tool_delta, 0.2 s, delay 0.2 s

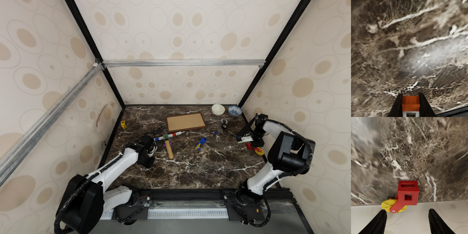R 537 734 366, 23 97 0, 8 -2 100, 56. L -173 744 232, 3 100 6, 91 0 -42, 23. Camera 799, 0 77 63, 100 0 0

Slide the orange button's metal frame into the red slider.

R502499504501500499501 L500500500500500500477
